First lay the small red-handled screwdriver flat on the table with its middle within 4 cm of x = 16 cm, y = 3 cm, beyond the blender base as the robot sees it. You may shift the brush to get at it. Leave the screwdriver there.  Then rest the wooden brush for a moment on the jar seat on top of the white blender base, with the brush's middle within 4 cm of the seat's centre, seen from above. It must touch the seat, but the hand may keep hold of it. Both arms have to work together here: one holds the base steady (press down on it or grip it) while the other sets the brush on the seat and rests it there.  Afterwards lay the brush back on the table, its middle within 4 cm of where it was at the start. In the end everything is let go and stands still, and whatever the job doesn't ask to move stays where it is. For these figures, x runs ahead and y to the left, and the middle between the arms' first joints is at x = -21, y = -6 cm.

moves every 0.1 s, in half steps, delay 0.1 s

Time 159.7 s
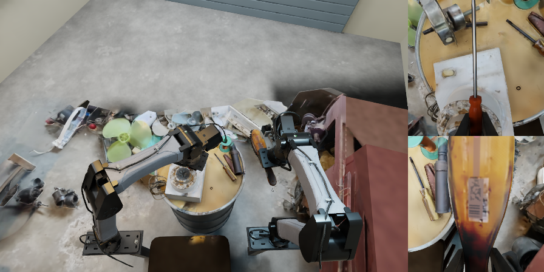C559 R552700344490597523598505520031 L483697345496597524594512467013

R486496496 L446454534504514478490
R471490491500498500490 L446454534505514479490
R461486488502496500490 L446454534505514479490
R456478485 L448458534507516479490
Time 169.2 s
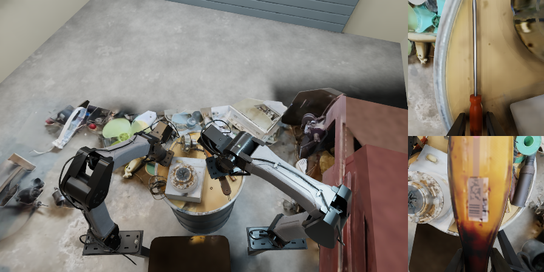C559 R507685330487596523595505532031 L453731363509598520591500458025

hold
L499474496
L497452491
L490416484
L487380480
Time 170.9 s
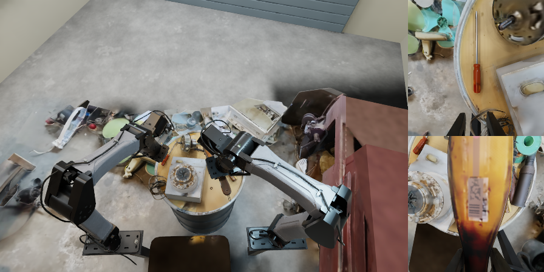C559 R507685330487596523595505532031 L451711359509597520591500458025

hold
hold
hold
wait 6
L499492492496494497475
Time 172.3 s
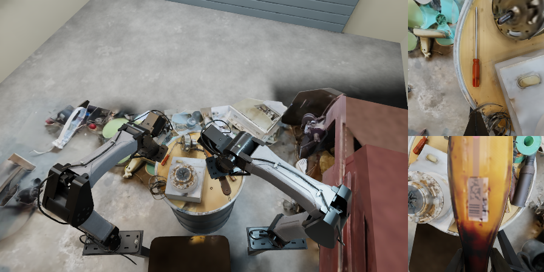C559 R507685330487596523595505532031 L450709356511598518592497461000

L507458422477460470500
L517482418475458468500
L523504410471458469500
L527520405469456469500
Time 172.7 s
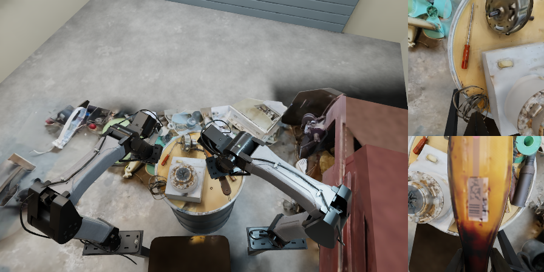C559 R507685330487596523595505532031 L451700348522596517596482478000

L535518410473456467500
R475500494500498500490 L540514415477456466500
R449502488500496500490 L542510426482456463500
R424504484500492500490 L542508438486458463500
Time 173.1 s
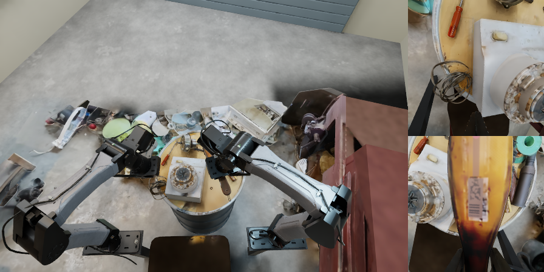C559 R505684330487596523594505533031 L454701334532594512595468498000

R412510482500494498490 L541508444487458466500
R429510490 L537506459491466470500
R428508492502500498490 L537520472492470476500
R426506496504500499490 L535534481493476481500
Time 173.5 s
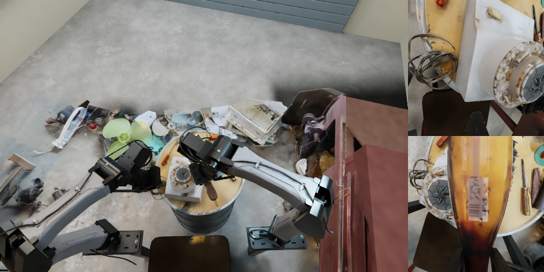C559 R493685325485597520592506539031 L458701325543589515588455514000

R432508497506498499490 L533540485492480485500
R446524497507500497490 L527540494496484487500
R459534502507502497490 L524534504500488490500
R462536508508504499490 L519532505501492492500
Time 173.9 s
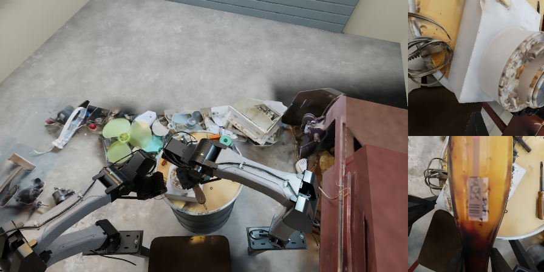C559 R483686322484597518590506543031 L461706322546587515585452522000

R468530511508504499490 L515524506503494494500
R480524513508504499490 L512528504501496496500
R488522514507504497490 L510534504
R492520513507504497490 L506538501
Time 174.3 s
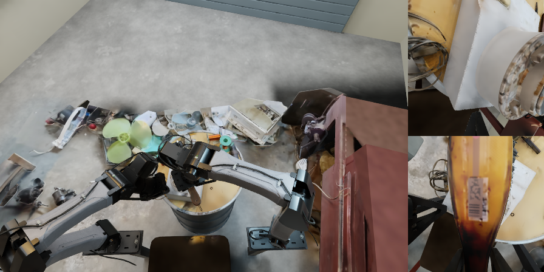C559 R480688322483597519590507543031 L463708322548586517583449523000

R494520511507504495490 L502536498
R494520511507504495490 L498534498
R496522512505504495490 L497534495
R496520510505504495490 L495532495
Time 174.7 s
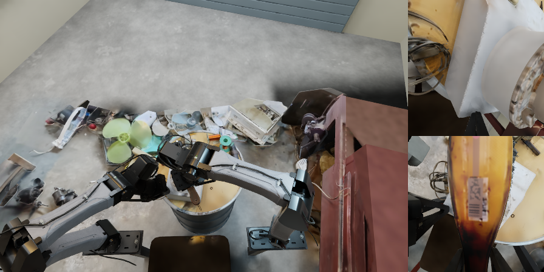C559 R479688323483596520590507543031 L462711322548586517583449523000

R499516506 L494528497
R502508502 L496522497
L497522495
L495522495
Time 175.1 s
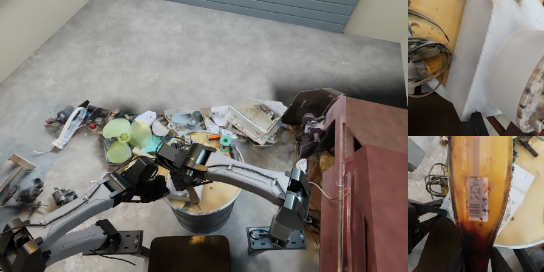C559 R479690323485596522591505542031 L462712322549585517583448522000

L495522495
L495522495
L493522495
L491522492495496505500
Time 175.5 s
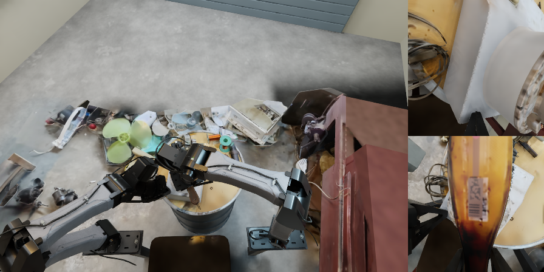C559 R479691324485596522591504542031 L463712322551584519581446521000

L489522490493496507500
L488522488493498507500
L485522490493498507500
L486522488492498509500
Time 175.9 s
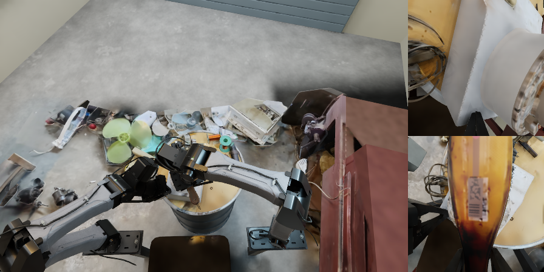C559 R479691324485596522591504542031 L464712323552583520581445522000

R500506498 L486522488492498509500
R500512498 L486522488492498509500
R500512500 L486522488492498509500
R496510501 L486522488492498509500
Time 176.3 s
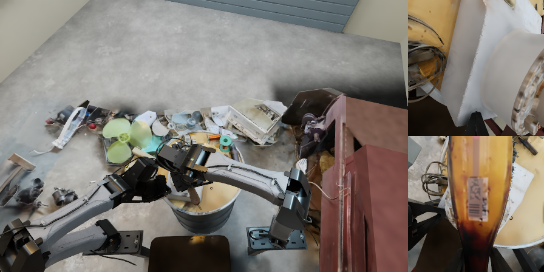C559 R480692323487597522591503542031 L464712323552583520580445522000

R493508503 L486522488492498509500
R496508501 L486522488492498509500
R500500500 L486522488492498509500
R500500500 L486522488492500509500
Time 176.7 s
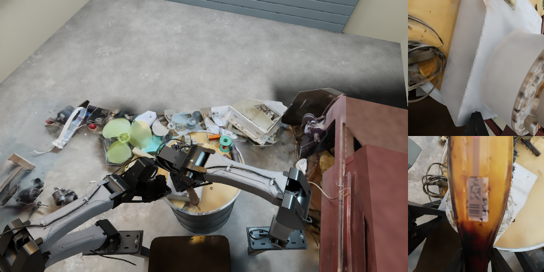C559 R479693324485596522591504542031 L464712323552583520580445522000

L486522488492500509500
L486520488492500509500
R502502500 L486522488492500509500
R502504500 L486522488492500509500
R502506498 L486522488492500509500
R502504498 L486520488492500509500
R502504500 L486522488492500509500
R502506498 L486522488492500509500
R502506498 L486522488492500509500
R502504498 L486522488492500509500
R502504498 L486522488492500509500
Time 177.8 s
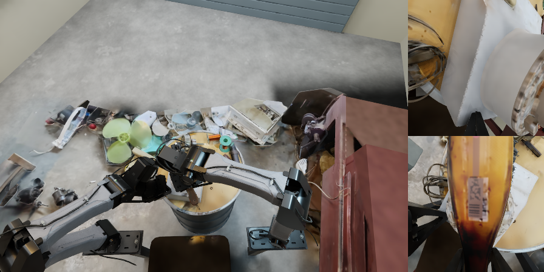C559 R478693324485596523591505542031 L464712323552583520580445522000

R504504499 L486522488492500509500
R504504499 L486520488492500509500
R504504499 L486520488492500509500
R504504499 L486522488492500509500
R504504499 L486522488492500509500
R506480499 L486520488492500509500
R508458501 L486522488492500509500
R534454514498506498490 L486522488492500509500
R556450527500510500490 L486522488492500509500
R570458532500510502490 L486522488492500509500
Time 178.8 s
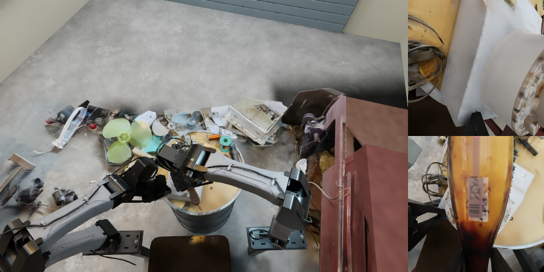C559 R480692324487597522591503541031 L464712323552583520580445522000

R584460534501510504490 L480506489492500509500
R589468527501508504490 L474492488492500509500
R587476524499506504490 L469478489492500509500
R583488526499506504490 L459452493496504512500
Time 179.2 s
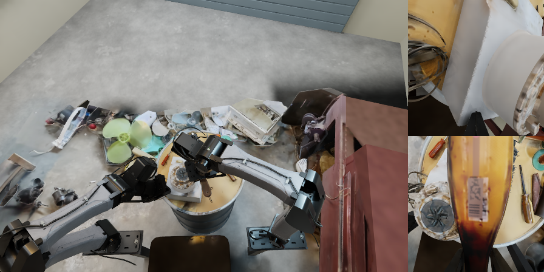C559 R493690331490597524595502532031 L462712323551584519580445524000

R579496527499506506490 L456426497500508510500
R573498524499504508490 L459408503505510509500
R549516520500504510490 L455406505510516512500
R523534518504502513490 L447416502511522518500
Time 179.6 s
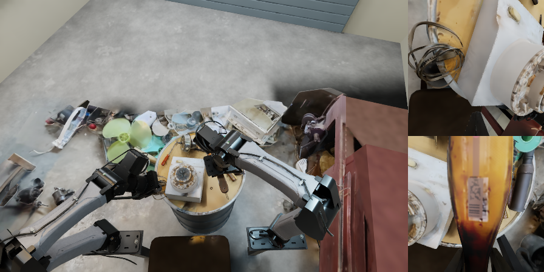C559 R508694335496598521597499525031 L455705324545587519583451526000

R505546517506502513490 L441426499511524522500
R491552519508502515490 L439434498512526526500
R480550523511502518490 L439440500514528529500
R472550524511502518490 L437446504515526531500
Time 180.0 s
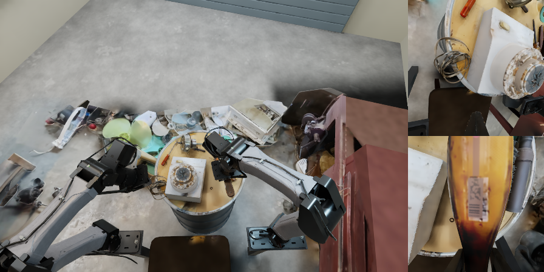C559 R514707334499598518598497522031 L447694325539590520589457518000

R468548525511502518490 L436448506515524531500
R465542527511502518490 L440450507516524529500
R466540525510502516490 L448454506514522527500
R468534523508502513490 L457458505513520522500
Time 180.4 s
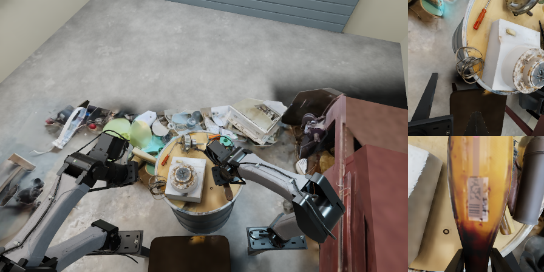C559 R514718335497598520598499522031 L439688327530593523594468508000

R470520523506502513490 L467466505511516518500
R472512522506502513490 L471468505510512516500
R474506520506502513490 L475468506510512514500
R477506515504502511490 L476466508510510512500
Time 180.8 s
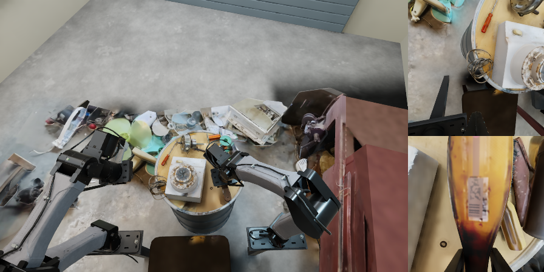C559 R513723336495597522598500521031 L434685327524594524597475501000

R480506513502502511490 L478468509511508510500
R482508511501502508490 L479468507511508510500
R484510510501502506490 L481468507511508510500
R487510508499502506490 L480468509511508510500
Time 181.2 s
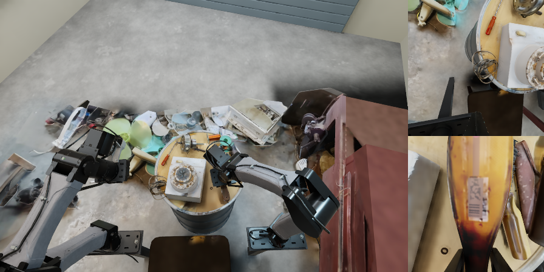C559 R512725337494597523598501521031 L431683328521594526598478498000

R487504508501502506490 L485470508511506508500
R487500508501502506490 L489474506509506506500
R487498506501502506490 L493476505508504503500
R489498506 L495476505508504503500
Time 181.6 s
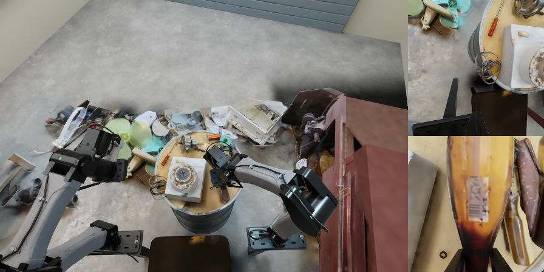C559 R511726337493597524598502521031 L430682328520594527598481496000

R489498506 L495476505508504503500
R489498506 L497476506508504503500
R489498504 L497480504506502503500
R491498505 L498490502
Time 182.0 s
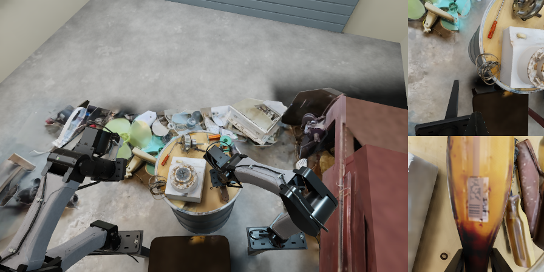C559 R511727337493597524598502520031 L429680329519594529598482495000

R491496503
R493496503
R493496503
R495496503
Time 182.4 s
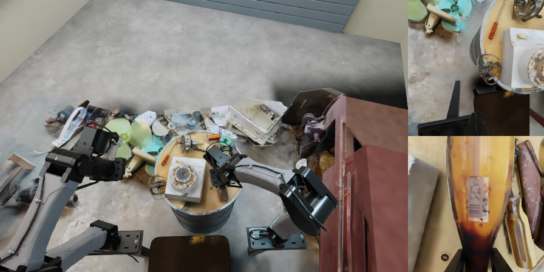C559 R511727338492597524598503520031 L429680329518594529598483495000

R495496503
R496496501
R496496501
R498496502
R498496502
R498496502
R500496502
R502496502
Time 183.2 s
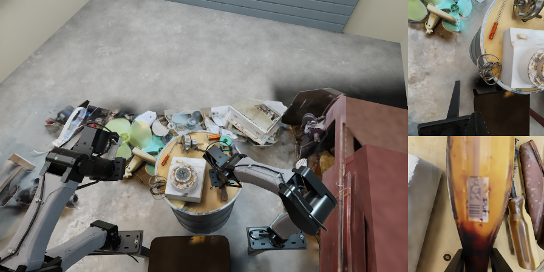C559 R510727337491597523598504520031 L429679329518594529598483495000

hold
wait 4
R502498502500500500514 L500500500500500498540
R504498503500500500509 L500500500500500498540
R505478497500498500508 L502500500500500498540
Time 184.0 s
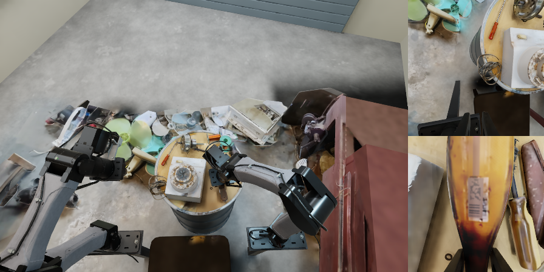C559 R510726338491597524598504520036 L429679329518594529598483495027

R508462487 L502500500500502498540
R515436482 L502500500500502498540
R522416475 L502500500500500498525
R522436475498500498500 L500500500500500500510
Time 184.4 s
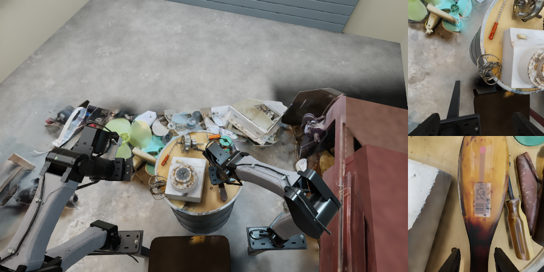C559 R509720338489596525598506520040 L429679329518594529598483495086

R533442471497502493500
R546444469495502491500
R545448473497504491500
R550436480503504492500
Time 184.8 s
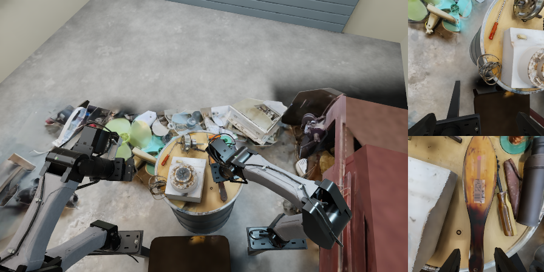C559 R511709336488596526598506520040 L429679329518594529598483495092

R557434483504506490500
R561438488504506490500
R560444489506506489500
R556456489504504488500
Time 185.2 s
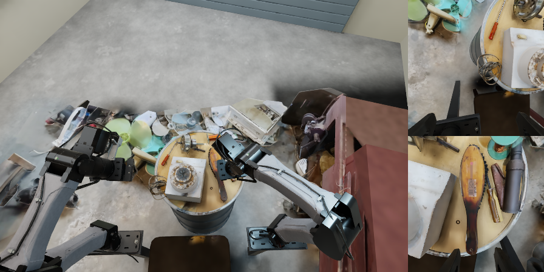C559 R516698335488595529598507518040 L429679329518594529598483495092

R553464488504502488500
R546470491504502488500
R542474493504502490500
R533482495504502490500
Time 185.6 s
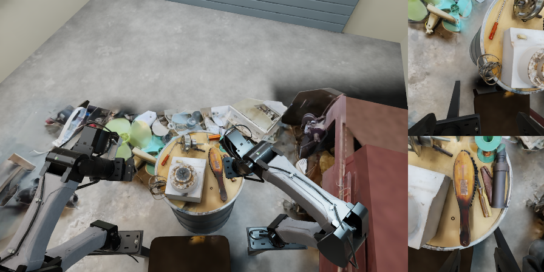C559 R521692334490594531599505516040 L429679329518594529598483495092

R531484495504502490500
R527484494503500492500
R529482497503500492500
R529480499505502493500
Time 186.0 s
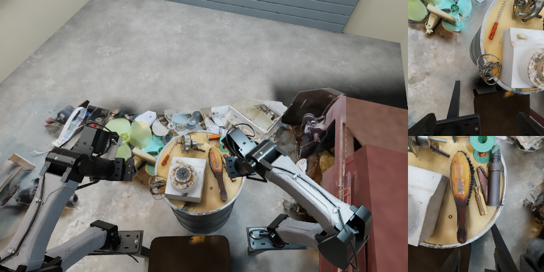C559 R523690334491594532599504516040 L429679329518594529598483495092

R529480497503502492500
R525486496503502492500
R523492498503500494500
R521496497503500494500
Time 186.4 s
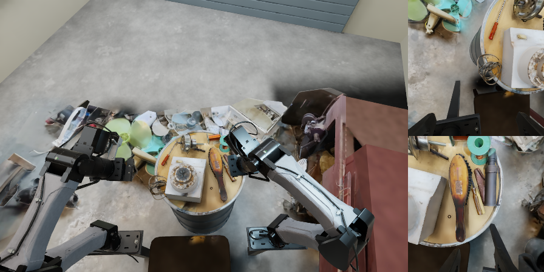C559 R524687334492594532599504515040 L429679329518594529598483495092

R519498497503500494500
R517498497503500494500
R515500496501500494500
R515500496
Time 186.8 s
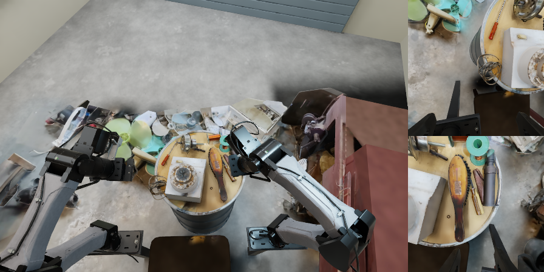C559 R525687334492594533599503515040 L429679329518594529598483495092

R511502498
R507502497
R504502499
hold
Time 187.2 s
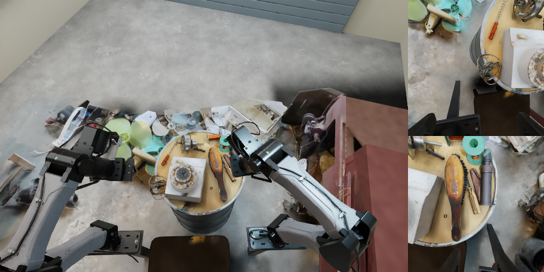C559 R526687334494594534599501515040 L429679329518594529598483495092

hold
hold
hold
hold
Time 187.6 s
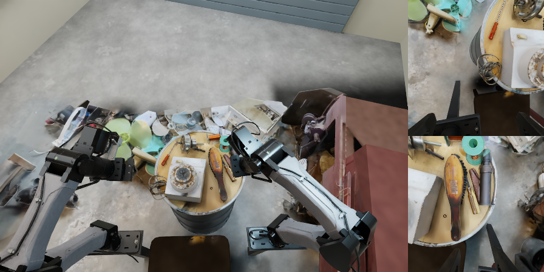C559 R527687334494594534599501515040 L429679329518594529598483495092

hold
hold
hold
hold
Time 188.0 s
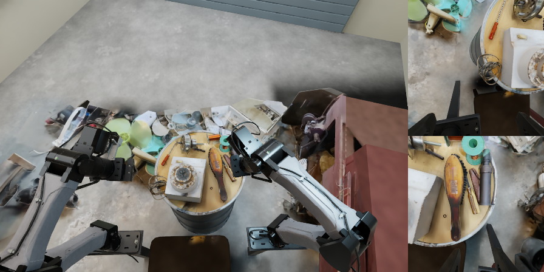C559 R527687334494594534599501515040 L429679329518594529598483495092

hold
hold
hold
hold
